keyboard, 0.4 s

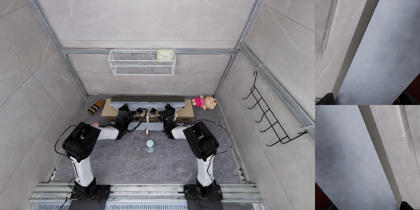R 66 759 614, -1 24 97, 39 -89 23, 71. L -201 759 615, 2 24 97, 40 89 -23, 72. Camera 888, 0 76 65, 100 0 0

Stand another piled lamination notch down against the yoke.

R> d1 f14 w1 k1 l1 x3 L> f15 w1 k1 x3
